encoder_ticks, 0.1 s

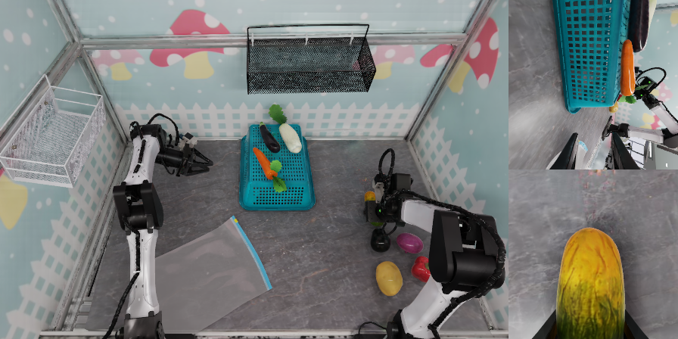R joints -7 102 53 -12 -4 -5, 394 -344 18, 48 0 -88, -1 -100 0, 47. L joints 6 155 152 -94 65 9, 505 206 125, 4 -90 -42, 1 -42 91, 31. Camera -121 48 887, 63 0 -78, 0 -100 0
1966,3203,2653,1907,2007,1990,47,2116,3815,3779,980,2786,2149,31

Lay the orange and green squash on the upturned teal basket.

1966,3195,2657,1896,2010,1986,41,2116,3815,3779,980,2786,2149,31
